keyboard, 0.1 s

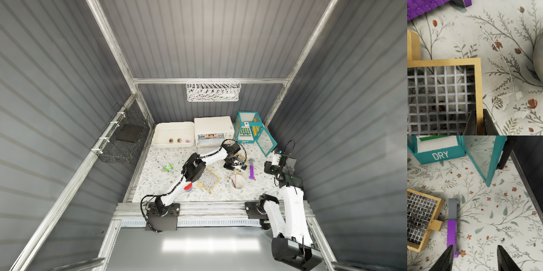R 412 706 331, 17 74 65, 97 -1 -24, 49. L 213 856 373, 37 91 -18, -53 5 -85, 6. Camera 882, -1 77 63, 100 1 0

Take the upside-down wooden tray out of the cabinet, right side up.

L> s1 x6
